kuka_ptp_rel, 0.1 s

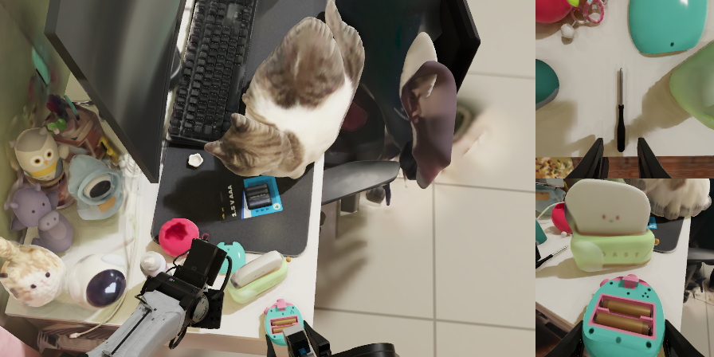R joints 92 110 6 50 69 52, 153 -39 13, 93 23 -30, 24 -97 0, 69. L joints -31 79 37 -38 -3 -18, 211 116 32, 20 -5 -98, -22 -98 1, 33. Camera -115 27 1219, 43 -5 -90, -11 -99 0

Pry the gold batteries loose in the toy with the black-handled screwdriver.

R: GRIP(62.9)
L: PTP_REL {A1 -0.15, A2 0.56, A3 -0.30, A4 0.75, A5 -0.20, A6 -0.11}
L: GRIP(22.2)
